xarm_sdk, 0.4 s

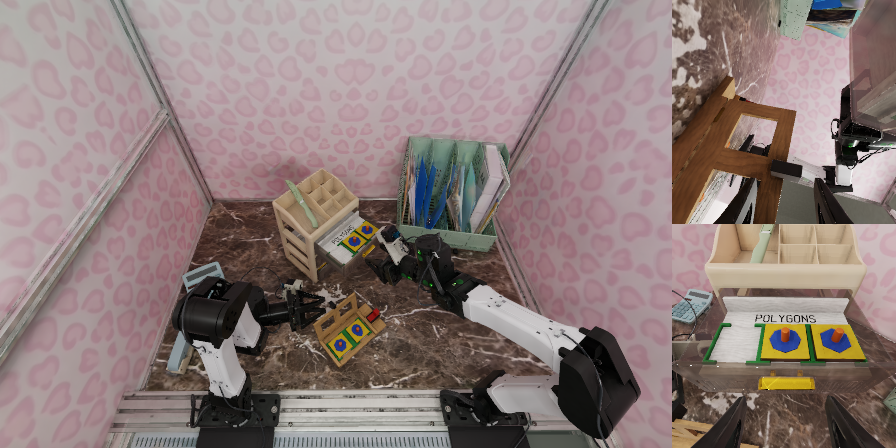R 330 -51 218, 63 66 -41, 73 -69 1, 63. L 235 106 108, 20 -98 -6, 30 1 95, 44. Camera -117 55 887, 64 1 -77, 0 -100 -1
right.set_servo_cartesian([330.1, -50.7, 217.6, 178.9, -66.1, 47.6])
right.set_gripper_position(562)
left.set_servo_cartesian([234.6, 105.7, 108.1, 93.3, 17.0, 12.7])
left.set_gripper_position(386)

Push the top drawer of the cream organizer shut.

right.set_gripper_position(566)
left.set_servo_cartesian([233.5, 105.7, 109.4, 93.3, 16.5, 12.6])
left.set_gripper_position(392)
